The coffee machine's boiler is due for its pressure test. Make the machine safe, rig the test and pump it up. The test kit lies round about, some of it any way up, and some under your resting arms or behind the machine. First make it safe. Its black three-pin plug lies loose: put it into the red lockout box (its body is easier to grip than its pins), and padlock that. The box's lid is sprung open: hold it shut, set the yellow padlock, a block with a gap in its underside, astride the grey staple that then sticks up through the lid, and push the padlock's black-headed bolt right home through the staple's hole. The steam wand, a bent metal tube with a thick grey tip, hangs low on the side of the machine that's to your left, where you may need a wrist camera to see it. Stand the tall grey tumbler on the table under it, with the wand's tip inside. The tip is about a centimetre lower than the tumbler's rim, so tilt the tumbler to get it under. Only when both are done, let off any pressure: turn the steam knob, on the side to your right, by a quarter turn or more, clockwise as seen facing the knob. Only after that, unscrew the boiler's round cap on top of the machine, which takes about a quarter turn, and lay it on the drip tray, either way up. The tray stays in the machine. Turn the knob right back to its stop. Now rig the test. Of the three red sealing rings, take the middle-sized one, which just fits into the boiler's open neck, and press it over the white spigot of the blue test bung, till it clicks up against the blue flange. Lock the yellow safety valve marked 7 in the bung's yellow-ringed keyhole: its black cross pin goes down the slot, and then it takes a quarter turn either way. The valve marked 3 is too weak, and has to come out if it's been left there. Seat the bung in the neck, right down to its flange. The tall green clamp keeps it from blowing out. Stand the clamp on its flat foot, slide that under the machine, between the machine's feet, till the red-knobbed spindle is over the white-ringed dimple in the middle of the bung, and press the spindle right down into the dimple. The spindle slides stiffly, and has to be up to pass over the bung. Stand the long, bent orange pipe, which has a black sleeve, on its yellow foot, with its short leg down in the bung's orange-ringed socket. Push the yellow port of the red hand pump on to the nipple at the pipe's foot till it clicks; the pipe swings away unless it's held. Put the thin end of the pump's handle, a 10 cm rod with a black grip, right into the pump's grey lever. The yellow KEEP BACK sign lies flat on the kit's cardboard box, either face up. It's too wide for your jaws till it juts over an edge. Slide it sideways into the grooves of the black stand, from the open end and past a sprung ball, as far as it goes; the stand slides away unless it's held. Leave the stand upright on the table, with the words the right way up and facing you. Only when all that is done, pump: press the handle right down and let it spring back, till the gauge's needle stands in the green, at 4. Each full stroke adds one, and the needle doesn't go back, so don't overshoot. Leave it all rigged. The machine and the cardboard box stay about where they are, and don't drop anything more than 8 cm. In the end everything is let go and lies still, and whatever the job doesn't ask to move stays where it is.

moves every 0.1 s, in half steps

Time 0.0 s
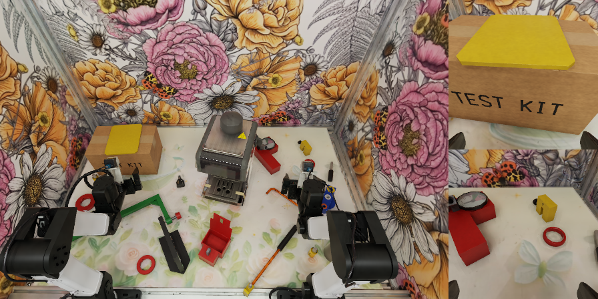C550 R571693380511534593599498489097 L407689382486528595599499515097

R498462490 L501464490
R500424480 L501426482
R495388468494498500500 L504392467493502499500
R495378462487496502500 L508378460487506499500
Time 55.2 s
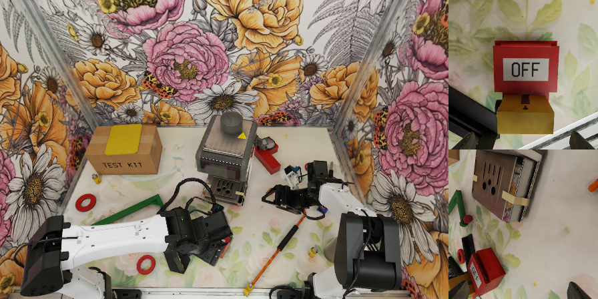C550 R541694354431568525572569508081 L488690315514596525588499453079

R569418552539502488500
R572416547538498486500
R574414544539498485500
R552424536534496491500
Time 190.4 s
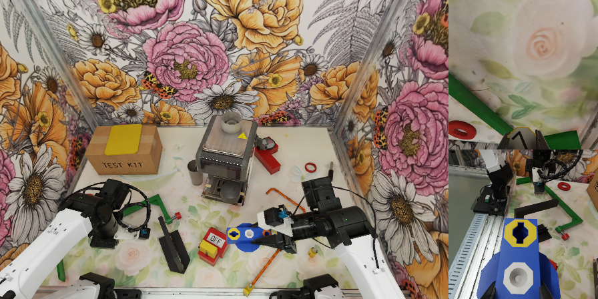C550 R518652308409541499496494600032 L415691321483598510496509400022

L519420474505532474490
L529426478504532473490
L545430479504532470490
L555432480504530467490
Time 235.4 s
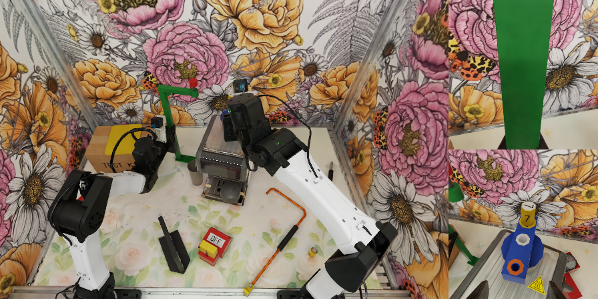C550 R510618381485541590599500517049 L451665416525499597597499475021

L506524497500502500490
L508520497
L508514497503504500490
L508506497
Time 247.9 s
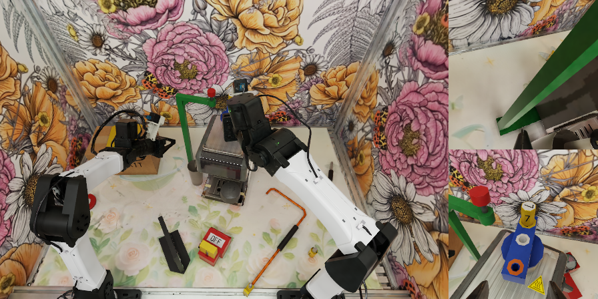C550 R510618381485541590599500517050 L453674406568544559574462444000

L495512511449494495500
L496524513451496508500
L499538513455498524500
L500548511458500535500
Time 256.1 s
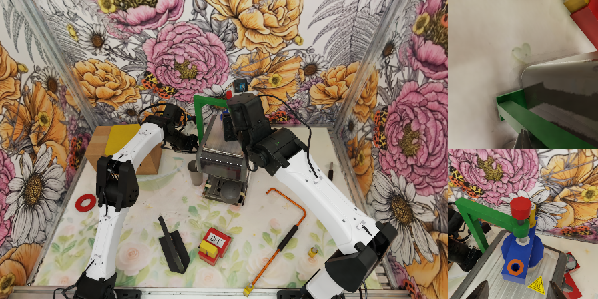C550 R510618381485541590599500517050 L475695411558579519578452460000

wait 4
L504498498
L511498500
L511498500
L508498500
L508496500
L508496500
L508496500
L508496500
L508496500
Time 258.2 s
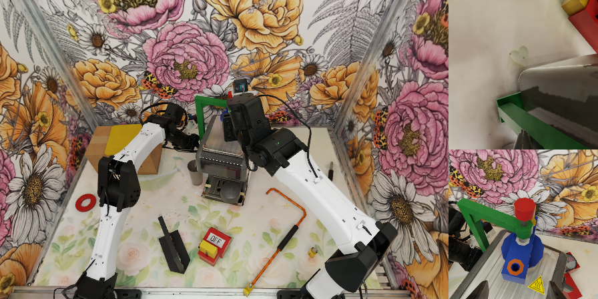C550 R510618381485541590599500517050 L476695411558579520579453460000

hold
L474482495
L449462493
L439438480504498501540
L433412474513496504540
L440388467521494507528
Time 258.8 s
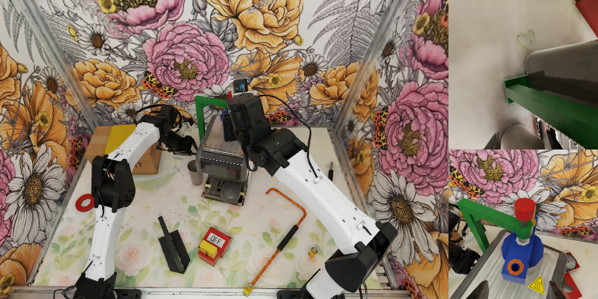C550 R510618381485541590599500517050 L470693407556581516579452463039

L456372471531494508500
L467380477536492509500
L473400485534490511500
L479414491537488511500
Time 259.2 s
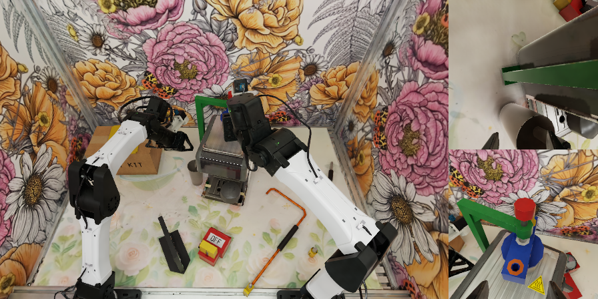C550 R510618381485541590599500517050 L466678401554580527582459460041

L486416492538486509500
L490406490543482508500
L493390496548480505500
L497380500554478502500
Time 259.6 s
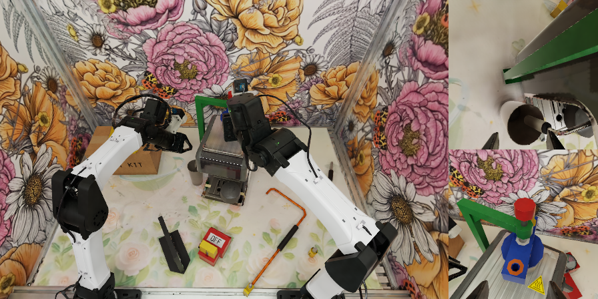C550 R510618381485541590599500517050 L467670396549578539585468458041

L499376501557476502500
L501374501561472500500
L503372503564470500500
L499372507565468499500
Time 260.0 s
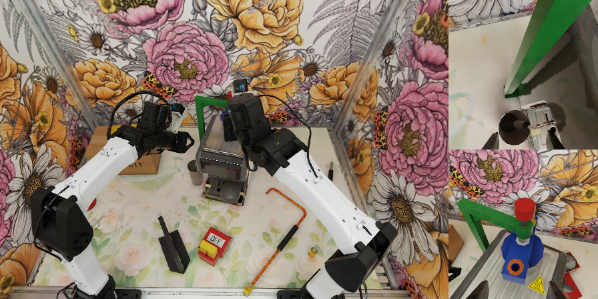C550 R510618381485541590599500517050 L470657392544567559588479458041

L495374511565468496500
L488384513561468495500
L483392514556470493500
L479402516551472493500
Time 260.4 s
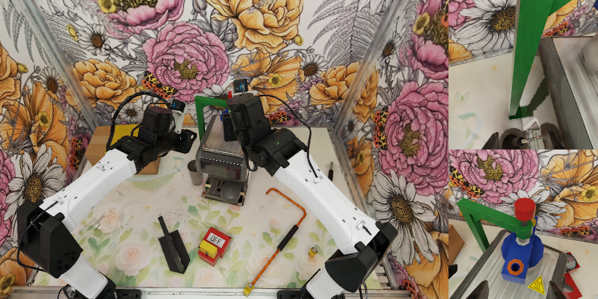C550 R510618381485541590599500517050 L473648391539553576592488462041

L478410515548474493500
L472422515545476491500
L469430518545478491500
L481436526544478492500
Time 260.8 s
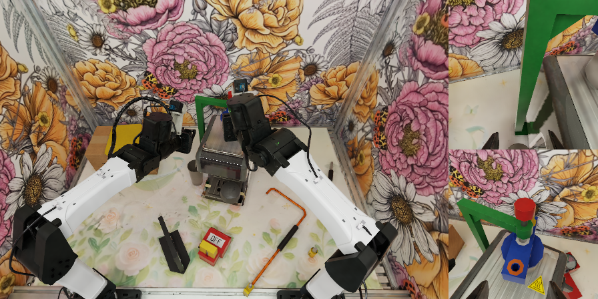C550 R510618381485541590599500517050 L472645392533542584594492467041

L495438534542480493500
L509438534537484496500
L513452535530486498500
L509466531521486501500
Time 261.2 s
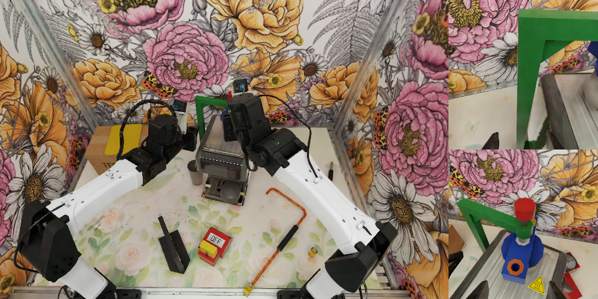C550 R510618381485541590599500517050 L475644395530533589595495469041

L505460527520488500500
L502446524520488497500
L500440523521488495500
L500444523520490497500
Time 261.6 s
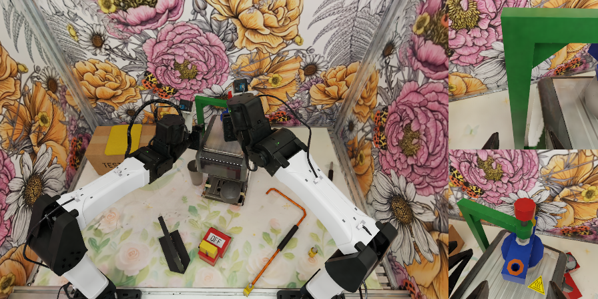C550 R510618381485541590599500517050 L478644398529532590596497471041

L502454521518490498500
L498458520517490497500
L493456516517490497500
L492456511515492495500
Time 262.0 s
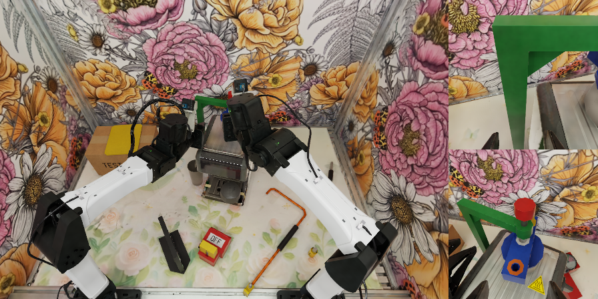C550 R510618381485541590599500517050 L479644399527531591596499472041

L492458511514492497500
L493458510513492495500
L493458510513494495500
L493462507513494495500
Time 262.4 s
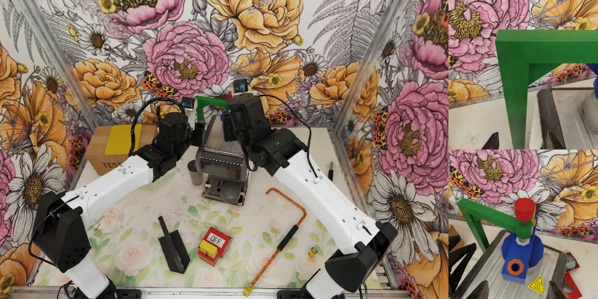C550 R510618381485541590599500517050 L479641400526528592596499473041

L492472506508496497500
L492484503506496497500
L494490500
L496494499
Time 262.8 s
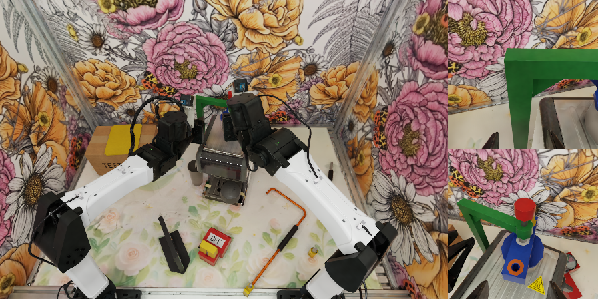C550 R510618381485541590599500517050 L479639400525525594597499475041

L496498499
L497498497
hold
L502506513500504500500
L502512524
L505514527
L506518534
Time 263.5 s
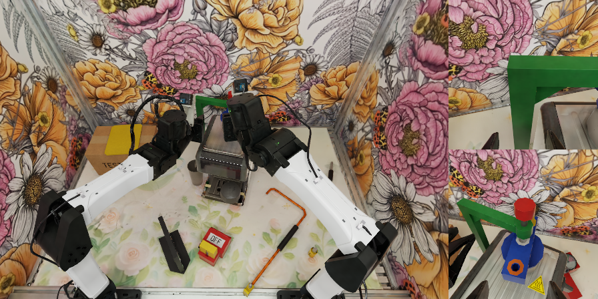C550 R510618381485541590599500517050 L478638402525523594597498475041

L509520534
L509518531
L509516528
L508516527
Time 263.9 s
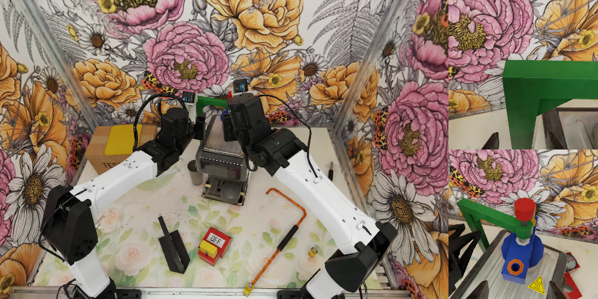C550 R510618381485541590599500517050 L480640406525524594597498474041

L508516527
L505516524
L505518521
L503516517
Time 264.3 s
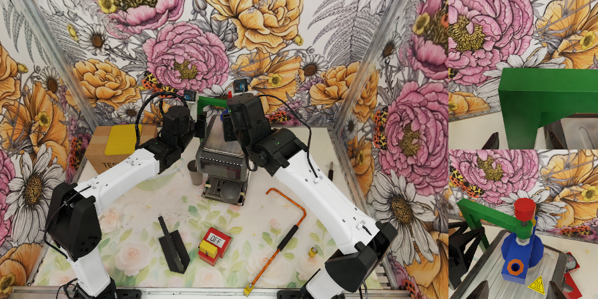C550 R510618381485541590599500517050 L480640408525523594597498474041

L503514514
L502514513
L502514513
L503514511
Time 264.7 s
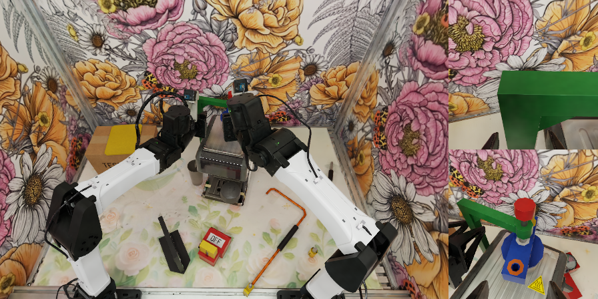C550 R510618381485541590599500517050 L480640408525523594597498474041

L503516511
L502516510
L502510504
hold
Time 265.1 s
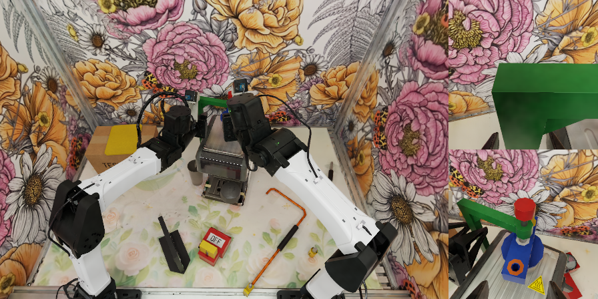C550 R510618381485541590599500517050 L480642410526525593596499474041

hold
L500498500500502500460
L500496500500502500460
L500498500500502500480
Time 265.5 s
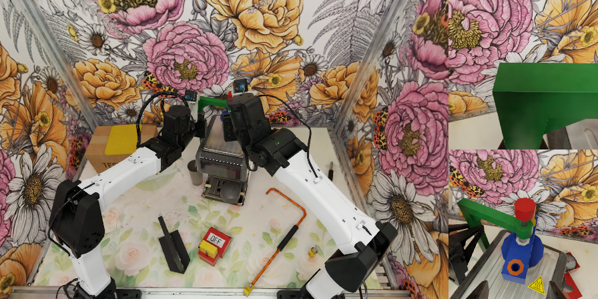C550 R510618381485541590599500517050 L480642410527525593596499473020

L501498499500500500480
L501498499500500500480
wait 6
L501498499500504500490
L501498499500508500490
L501498499500506500490
hold
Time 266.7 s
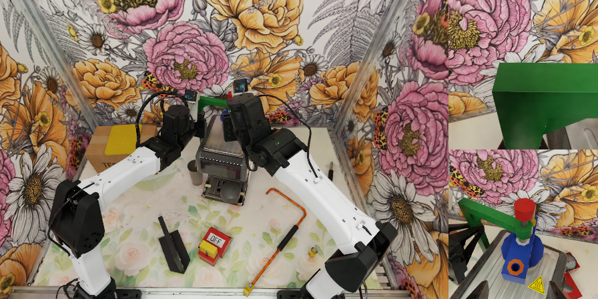C550 R510618381485541590599500517050 L481642410528525593596499472021

hold
hold
hold
hold
hold
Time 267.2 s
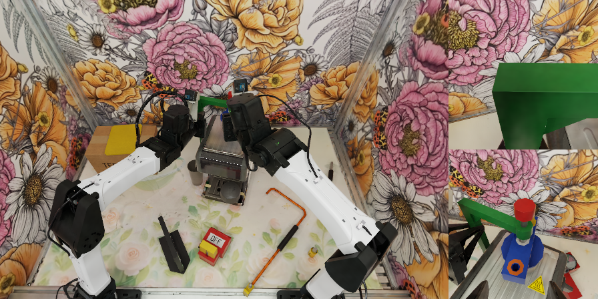C550 R510618381485541590599500517050 L481642410529525593596499471021

hold
hold
hold
L500498497500504500490
hold
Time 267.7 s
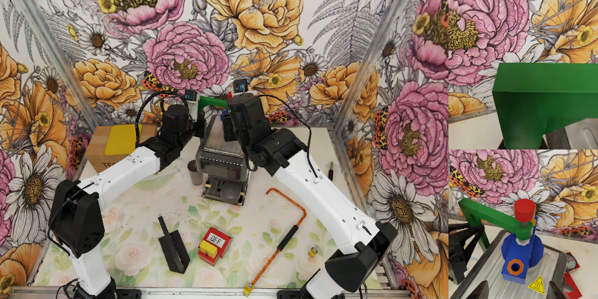C550 R510618381485541590599500517050 L481642410529525592595499470021

hold
hold
hold
hold
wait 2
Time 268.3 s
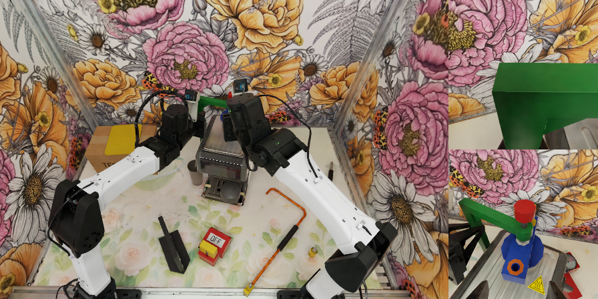C550 R510618381485541590599500517050 L481642410531525592595499469021

hold
hold
hold
hold
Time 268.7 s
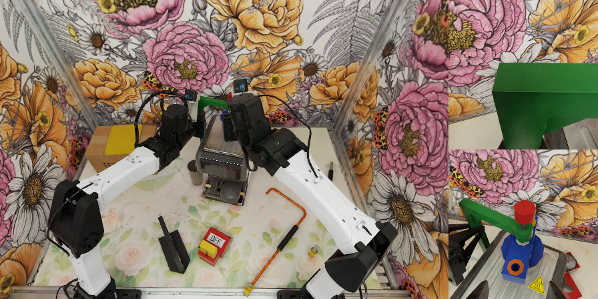C550 R510618381485541590599500517050 L481642410531525592595499468021

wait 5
L497500500500500500522
L497500500500500500522
L499500501500500500519
L499508504
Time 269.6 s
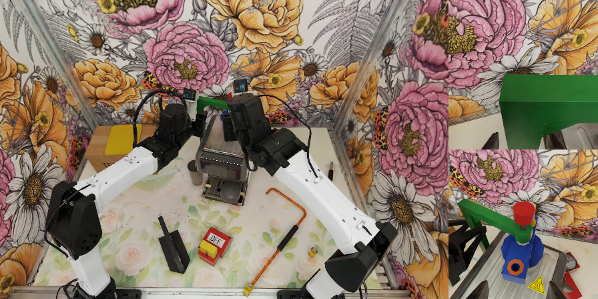C550 R510618381485541590599500517050 L481640409531524592595498468041

L500514506
L500516506
L500516506
L500514506
L502514504
L502514504
L504514504
L503514503
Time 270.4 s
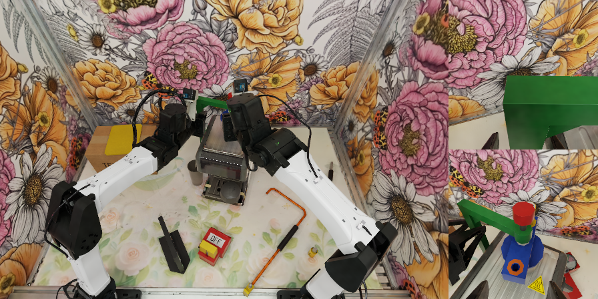C550 R510618381485541590599500517050 L480641409531524592595498468041

L503512503
L501508501
hold
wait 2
R496492527 L492494473
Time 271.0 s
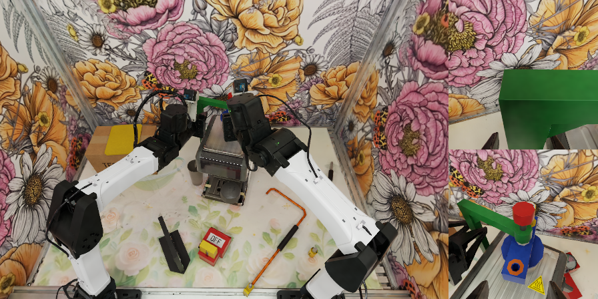C550 R509618381485541590599500517050 L480642409531525592595498468041

R493484554 L482488447
R489478578 L483478428504508498460
R492486581 L489446422511516494460
R494500552496498496500 L496448441511514494480
